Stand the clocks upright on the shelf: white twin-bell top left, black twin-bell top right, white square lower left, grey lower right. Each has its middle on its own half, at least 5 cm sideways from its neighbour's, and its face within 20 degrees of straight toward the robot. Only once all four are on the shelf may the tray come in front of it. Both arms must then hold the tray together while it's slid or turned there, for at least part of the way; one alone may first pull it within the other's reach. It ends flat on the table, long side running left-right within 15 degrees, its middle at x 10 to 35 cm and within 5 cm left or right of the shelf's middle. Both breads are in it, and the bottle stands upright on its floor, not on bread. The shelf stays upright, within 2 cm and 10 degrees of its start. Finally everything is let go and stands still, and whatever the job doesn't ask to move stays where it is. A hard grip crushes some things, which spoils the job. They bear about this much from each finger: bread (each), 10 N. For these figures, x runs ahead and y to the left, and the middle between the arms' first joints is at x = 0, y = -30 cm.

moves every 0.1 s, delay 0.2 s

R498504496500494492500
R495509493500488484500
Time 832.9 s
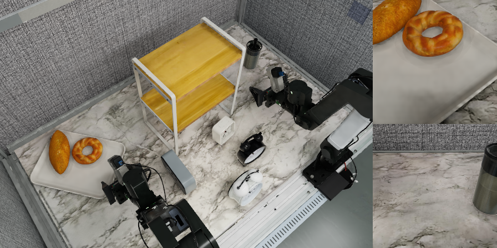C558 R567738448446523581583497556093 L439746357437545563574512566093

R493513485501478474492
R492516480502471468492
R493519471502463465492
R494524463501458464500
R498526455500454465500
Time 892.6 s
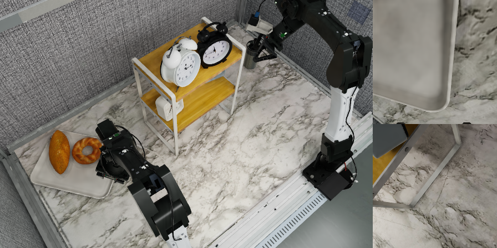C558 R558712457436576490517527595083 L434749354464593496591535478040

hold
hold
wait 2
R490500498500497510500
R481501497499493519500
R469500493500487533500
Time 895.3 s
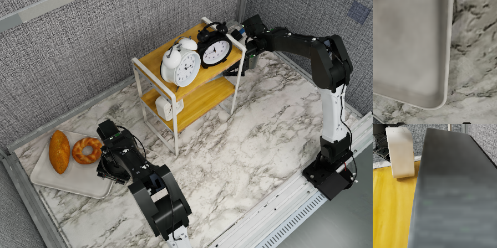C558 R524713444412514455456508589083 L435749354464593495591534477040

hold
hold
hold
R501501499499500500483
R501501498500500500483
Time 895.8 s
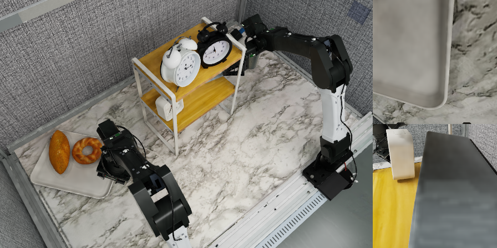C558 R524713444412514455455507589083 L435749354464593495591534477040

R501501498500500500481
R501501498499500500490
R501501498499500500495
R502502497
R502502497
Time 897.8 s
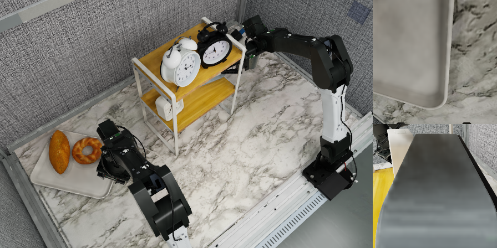C558 R524713443412513455455508589052 L435749354464593495591534477040

hold
hold
R500500500500500500512
R500500500501500500512
R500500500501500500507
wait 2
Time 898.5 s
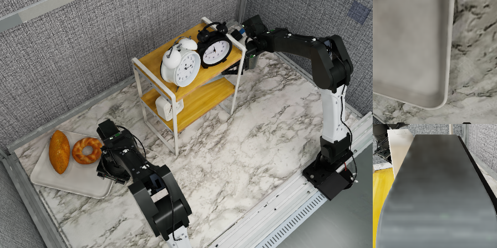C558 R524713443412513455455508589063 L435749354464593495591534477040

hold
R500500500500500500520
R500500500500500500520
R500500501500500500511
hold
hold
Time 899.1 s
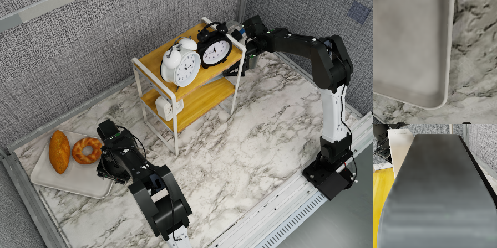C558 R524713443412513454455508589083 L435749354464593495591534477040

hold
hold
hold
hold
hold
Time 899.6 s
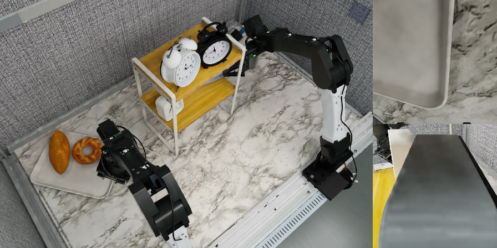C558 R524713443412514454455508589083 L435749354464593495591534477040

hold
L498511501
L496522501
L494532500
L493538501
L493537501
L493533500
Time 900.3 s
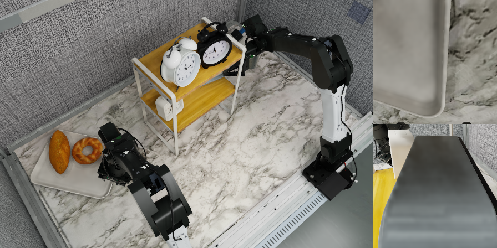C558 R524713443412514454455508589083 L435753354463593496591535478040

L494522501
L495515501
L496512500
L497512498497500499500
L498512497497500498500
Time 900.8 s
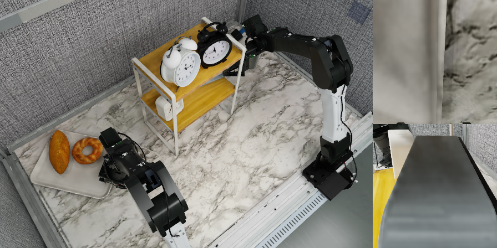C558 R524713443412514454455508589083 L434759355462592497590537478040

L499512496497500498500
L499510497497500498500
L499504499
hold
L499498501
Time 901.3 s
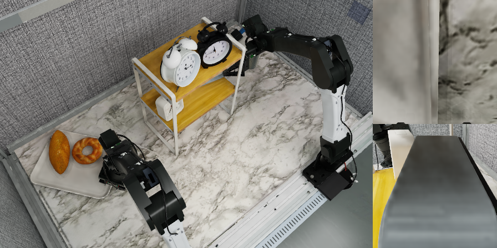C558 R524713443412514454455508589083 L433762354463593495591535477040

L499498501
L499498501
hold
hold
hold
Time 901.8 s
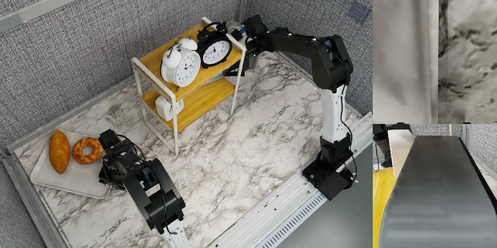C558 R524713443412514454455508589083 L433762354463593495591535477040

hold
hold
hold
hold
hold
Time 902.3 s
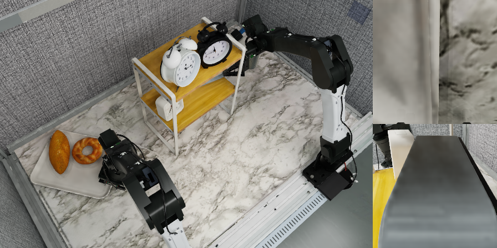C558 R524713443412514454455508589083 L433762354464593495591534477040

L498502501500500500495
L497505501500500500495
L497504501500500500490
L498503501501501501490
L498501502501501501490
L498500503501501501490
L499500502501500501490
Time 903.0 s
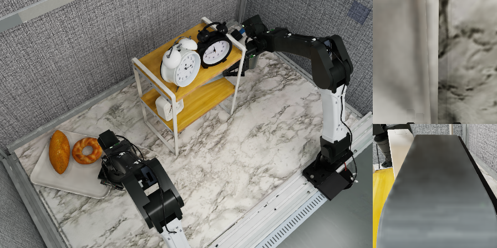C558 R524713443412514454455508589083 L433763354464593494591534477025

L499500502501500501490
L499500502501500501492
L500500501501500501494
L500501501501500500495
L500501501501500500495
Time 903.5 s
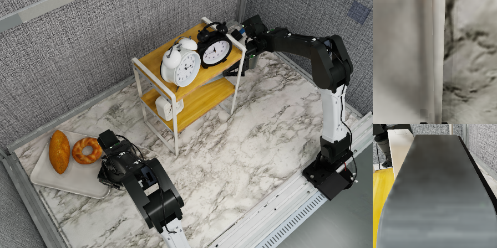C558 R524713443412514454455508589083 L432763354463593494591534477010

L500500501500500500495
R511498506500503500500 L503496499500500500505
R523496512500505500500 L505491497
R532497513497507497500 L510491495
R540496514494510494500 L514491492
R537496506490510491500 L523491486500498500500
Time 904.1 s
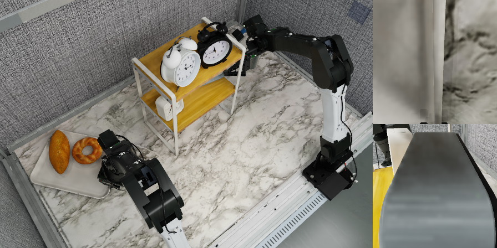C558 R527714445411514456457509590083 L432763354463593494591535477009

R532496498487510489500 L531492481
R529497492485509487500 L542492476499496499500
R528501490483510485500 L549492474499495499500
R529505491481511484495 L552492473499494498500
R530508489480512483495 L553493473499494498500
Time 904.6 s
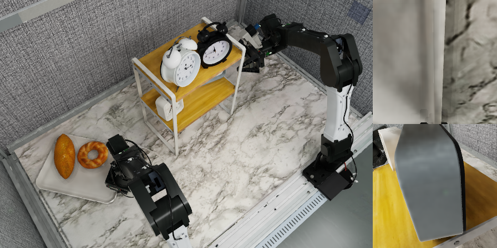C558 R539714449408517465469525592083 L440763349462592495591536478009

R528507488479512482490 L552494472499493498500
R526507486480512482490 L553494471499492498500
R524507484479511481490 L554495471498492498500
R523509482479511481490 L554495471498491498500
R521510480479511481490 L554495472498490498500
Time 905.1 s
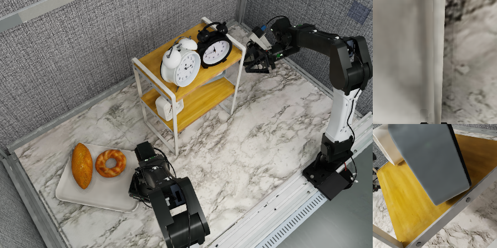C558 R548716445408525471487550586069 L459762341462592495591536482009

R521511477479511480490 L554495471498489498500
R519510476479511479490 L553496471497488498500
R517510476480511479490 L553496470497488498500
R516511474480511478490 L552496471497487498500
R514513471480510477490 L551496470497487498500
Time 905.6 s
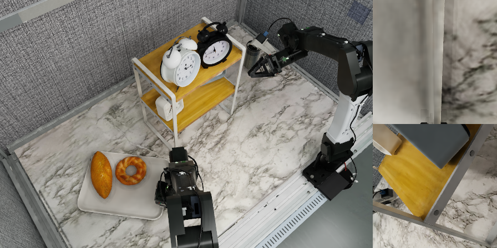C558 R554719439411537473508570571051 L479762336463593494592536487009

R512513469481510477494 L546495472496487498500
R511514467481510476500 L542495474496486498500
R510514465482510475500 L535496476496487498500
R510514465483510475500 L531497479496487499500
R510515464484511474500 L525500483496488499500
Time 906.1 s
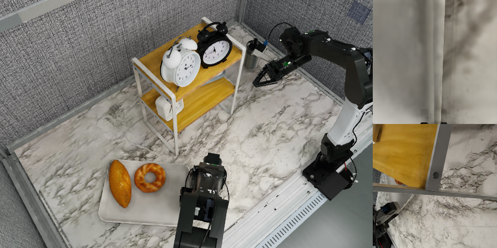C558 R557723429419551472532580551039 L498762331464593492593536493009

R510516463485511474500 L522501485496489499500
R510516462487512473500 L515501487496491498500
R509516461488512473500 L511501487496493498500
R509516459490513472500 L508501487495494497500
R510517459491514471500 L508501487495495497500
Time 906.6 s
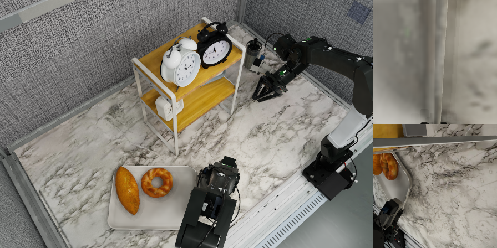C558 R557727415432566467557575533039 L504763329463592491593537500009

R511518456494515471500 L508501487495495497500
R511519454496516470500 L508500487495495497500
R511520448500517471500 L507501488495496497500
R509520445504518473500 L506501488495497497500
R509520444507519478500 L505501489495497497500
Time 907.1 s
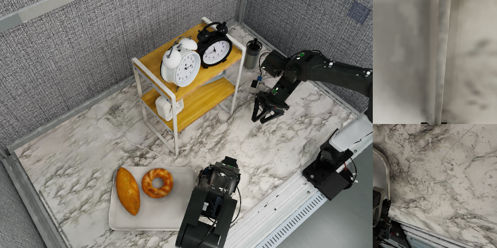C558 R557731395453581464580556521039 L505763329463592490593537502009

R506518447510521483500 L504501490495498497500
R504516452511522490500 L503501491496499498500
R502513454511523495500 L502501493497499499500
R500510465509523500500 L500501495
R499506474507523504500 L499501496
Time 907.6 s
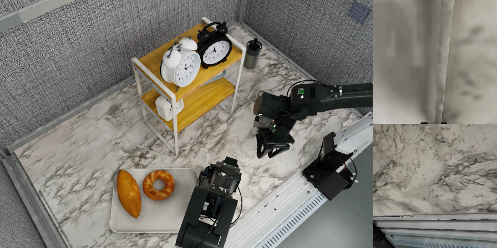C558 R560737365473591470592533519039 L506763327465593487593535504009

R496504493506520505500 L499501497
R495502505505516505500 L499501497
R494501512505512504500 L499501497
R496501512505508504500 L499501497
R498502511504506503500 L499501497
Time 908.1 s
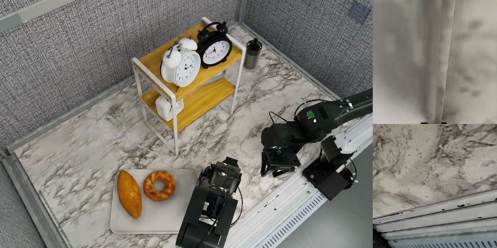C558 R561739352471593477594532508039 L507763327466593486594535504009

R498502510504505503500 L499501497
R499501508504504502500 L499501497
R499500506503502502500 L499501498
R499500503 L499501497
L499501497
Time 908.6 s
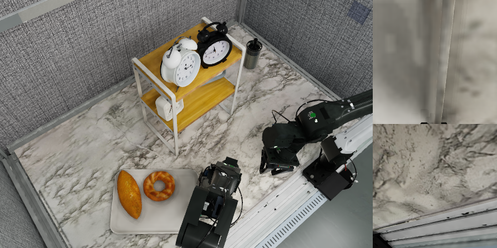C558 R560739355467593482594534503039 L507763327466593486594535504009

L499501497
L499501498
L499501498
L499501497499501500514
L499501498499501500514
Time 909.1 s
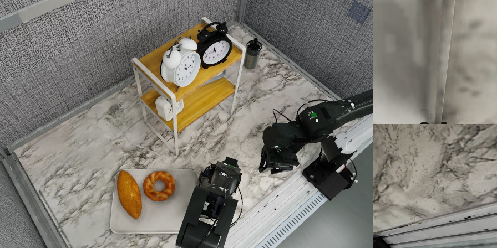C558 R560739355466593483594535503039 L507763327466593486594535504009

L498500499500501501510
L495498507503502503500
L495498507503502503500
L495498508503503503500
L495498508503503503500
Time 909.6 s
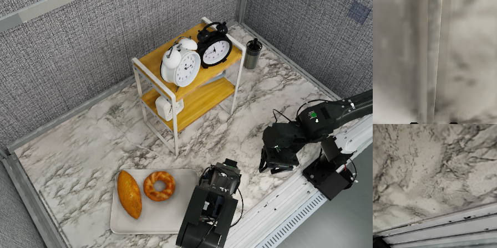C558 R560739355466593483594535503039 L508763324469593482595532504022

L495498508503503503500
R501500500500500500540 L496489508503503503500
R501501500500500499540 L498480508503503503500
R500500500500500500526 L486465510499501502500
R500500500500500500505 L474452513496499501500
R489496502498492502500 L446453513490496495506
R477492504497484504500 L423460507483495491506
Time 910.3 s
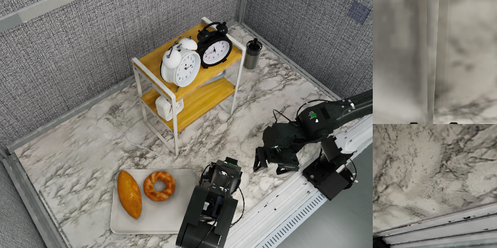C558 R560739356466593483594535503082 L508760324471593478595531504022

R459485512496473511500 L409469500483498484509
R445475515495463518500 L409475497486503478506
R438469523496457527495 L412480497497508474509
R437467527497454533495 L413482498507511473506
R444468533501455537490 L418490499516514474500
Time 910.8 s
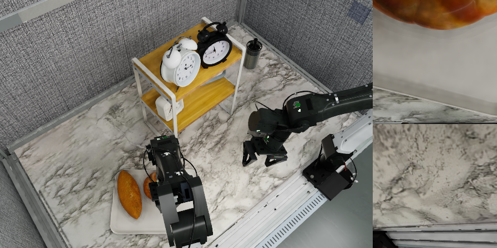C558 R549738362466590474590540519082 L478749328497592460597512521035

R448468537503458540490 L422496501522516476500
R458470534505464538490 L429508503527518480500
R465472531506469536490 L434516506531519483500
R474475523506475531490 L455526505525517490500
R479477520505480527490 L472534507519514496500
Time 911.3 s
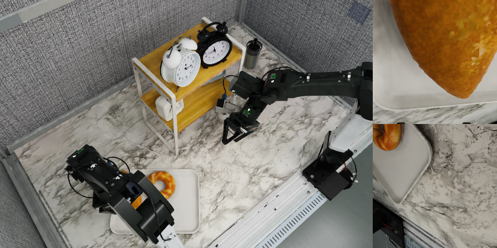C558 R531731380450575457556566550066 L446750328529594481595474518039

R482479518505484523490 L487529506512511501500
R483481518504487521490 L492524507508509504500
R484482519504488520490 L489514504505506506500
R484481523505490520490 L487506503503504507500
R484480526505491520494 L487502502502503506500
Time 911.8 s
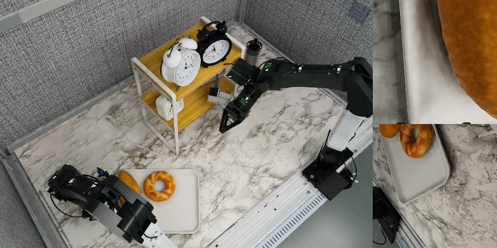C558 R526727387443565450529573562047 L440761328539592495592461504039

R485480526506492521500 L489501501501503505500
R485480526506492521500 L490500500501503505500
R486480526506492521500 L490500500500503505500
R486480527506493521500 L491500499500503504500
R488480529507494521500 L493499498499502504500
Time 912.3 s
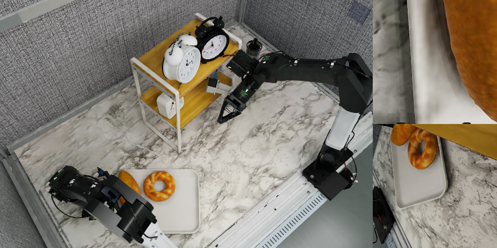C558 R524725395437559449513573567039 L439762329537593497593463501039

R491481531507494520500 L494499498499502503500
R493482532507495519500 L495499499
R495483533506495519500 L496498499
R497485532506496518500 L497498500
R498485532506496518500 L499498501
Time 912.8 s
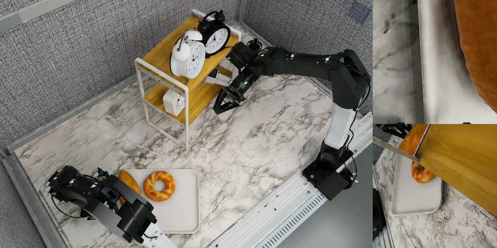C558 R521722403431551448495568573039 L437763329535594496594465499039

R499485533506497518500
R500485534507497518500
R501485534507497518500
R501486534507497518500
R501486532507497518500
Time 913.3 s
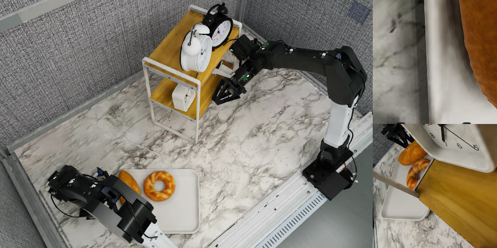C558 R521720412426544449483560578039 L437762329534594496594466499039

R501487529507497518500
R501487527508496518500
R501486527508496518500
R501486527509496518500
R501486525509496518500
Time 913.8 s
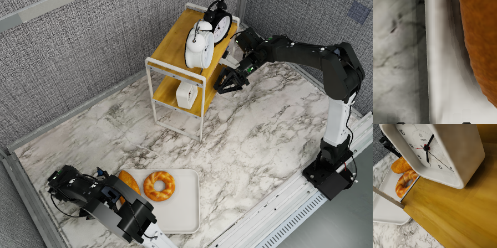C558 R523718423420537453474550583039 L437762329534594496594466499039

R502484523509496518500
R503483523509496518500
R504483524510496519500
R505482524510496519500
R506481523510496519500
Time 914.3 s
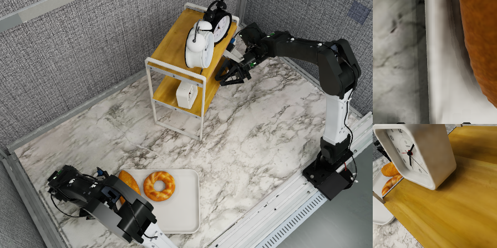C558 R525718432416531455468538587039 L437762329534594496594466499039

R507482522510497518500
R508483521509497518500
R511483524510498518500
R514484529511499519500
R522488521499503509500
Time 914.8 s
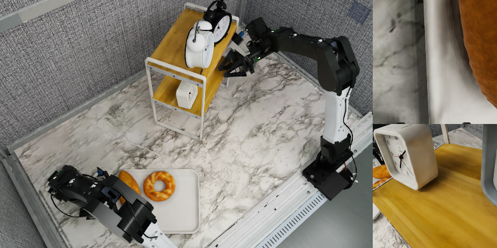C558 R529716440412524458463522590039 L437762329534594496594466499039

R529493512487507500500
R532497505477510492500
R530499494471509489500
R525496486469509488500
R524496485469510487500
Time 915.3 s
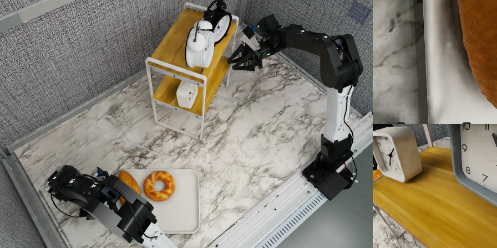C558 R538716448408519465470526592039 L437762329534594496594466499039

R524498484467511485500
R524500485465512484500
R522503481463512482500
R521505477462513480500
R518506473462513479500
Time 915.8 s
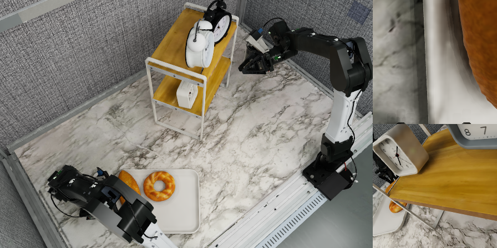C558 R546718442408523469489562578039 L437762329534594496594466499039

R516506470462513477500
R512508465462513475500
R509510460462513472500
R505515448462514466500
R500518440461514462500
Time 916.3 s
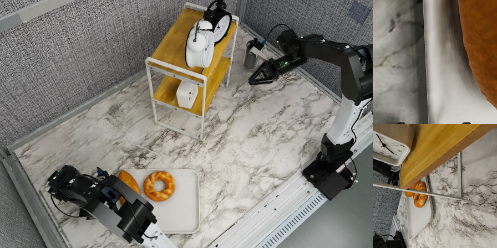C558 R553722431411535470520588543039 L437762329534594496594466499039

R496521434466514459500
R493524434470514457500
R488524436479513458500
R484523441485512461500
R478522447493511465500
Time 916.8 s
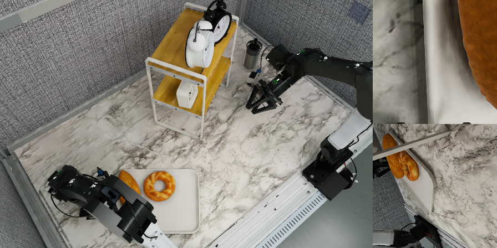C558 R551729404431559459563577506039 L437762329534594496594466499039

R472521453498511469500
R461521453504510474500
R450521453508509478500
R442521452512510484500
R439520453515511489500
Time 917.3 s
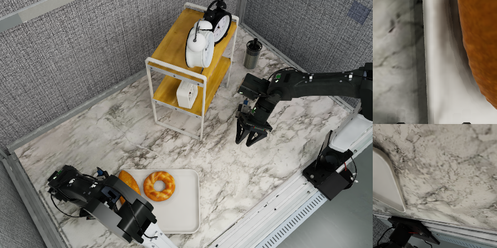C558 R541738377462580454590544502039 L437762329534594496594466499039

R456512474512511495500
R472504494507511499500
R487499510504510500500
R490497511503508501500
R491496508502505501500
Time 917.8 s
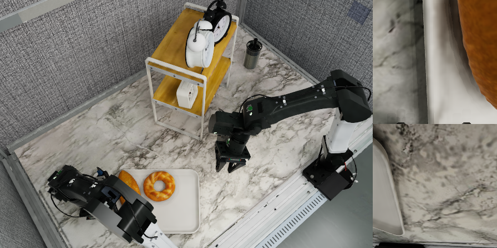C558 R527745359472589465595531504039 L437762329534594496594466499039

R492496506501503502500
R493497504
R496499503
R498500501
hold
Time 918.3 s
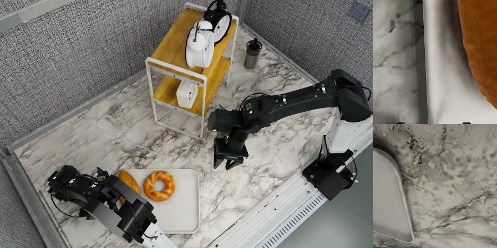C558 R525744362469590468595532500039 L437762329534594496594466499039

hold
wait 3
R482508479505502500500
R464515459509503500500
R454522443512504502500
R456525439512505503500
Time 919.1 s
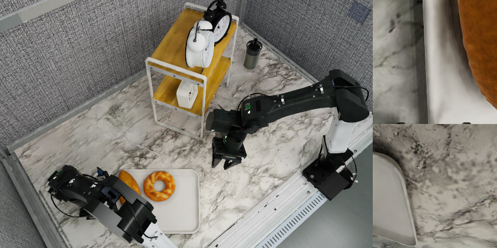C558 R522746361469591471595532500039 L437762329534594496594466499039

R470529463509508504500
R478532484506508503500
R488529499504507502500
R492525502503505502500
R497515500502502502500
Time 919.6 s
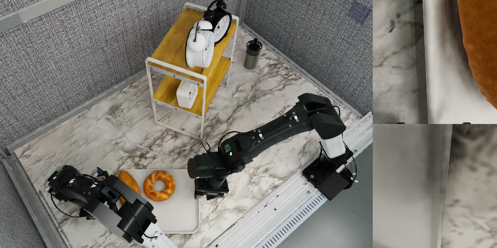C558 R508757341468593481594533502039 L437762329534594496594466499039

R501509500
R504507500
R506508500
R507508500
R507508500
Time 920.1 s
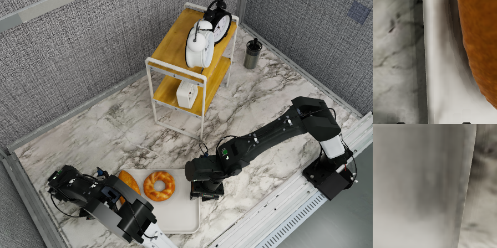C558 R505760341464592483593536500039 L437762329534594496594466499039

R506506500
R504504500
R502502500
hold
hold
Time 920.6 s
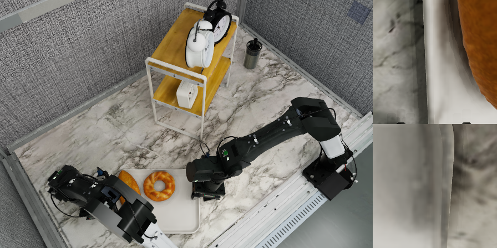C558 R507762342465593484594535500039 L437762329534594496594466499039

hold
R498502499500500500495 L501503500500500500495
R497504499500500500495 L503506500500500500495
R497504499500500500490 L503505500500500500490
R497502499500500500490 L503505499500499500490
R497500499500500500490 L502505500500500500490
